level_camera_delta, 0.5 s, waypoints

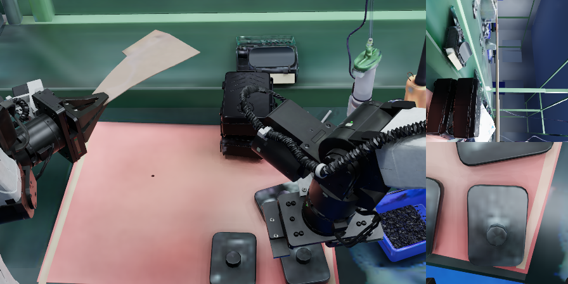R 109 617 423, -4 96 27, 99 0 17, 89. L -193 557 642, 68 1 73, -1 -100 2, 3. Camera 704, -3 71 70, 100 4 0

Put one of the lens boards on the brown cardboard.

R495547513500504500499 L500500500500500500497
